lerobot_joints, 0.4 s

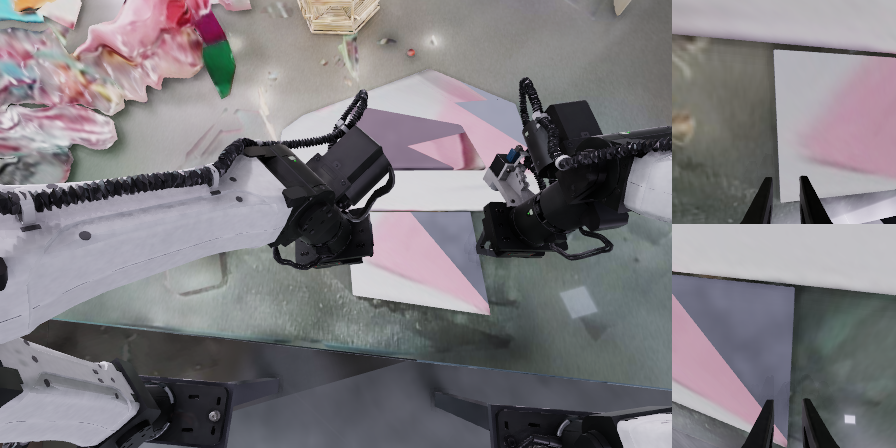R joints 12 95 52 -46 -14 5, 255 -186 33, -2 24 -97, 11 -96 -24, 19. L joints -43 102 60 -37 8 -52, 233 26 36, 5 -23 -97, 12 -96 24, 19. Camera 71 9 556, 37 7 -93, 7 -100 -5
{"right_j1.pos": 11.8, "right_j2.pos": 94.5, "right_j3.pos": 52.1, "right_j4.pos": -45.9, "right_j5.pos": -13.7, "right_j6.pos": 5.5, "right_grip.pos": 20, "left_j1.pos": -43.5, "left_j2.pos": 101.6, "left_j3.pos": 60.3, "left_j4.pos": -37.4, "left_j5.pos": 7.9, "left_j6.pos": -51.5, "left_grip.pos": 20}

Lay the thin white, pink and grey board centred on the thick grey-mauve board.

{"right_j1.pos": 12.5, "right_j2.pos": 95.9, "right_j3.pos": 52.3, "right_j4.pos": -44.6, "right_j5.pos": -13.7, "right_j6.pos": 6.3, "right_grip.pos": 21, "left_j1.pos": -43.6, "left_j2.pos": 103.1, "left_j3.pos": 60.4, "left_j4.pos": -36.6, "left_j5.pos": 8.0, "left_j6.pos": -51.6, "left_grip.pos": 21}
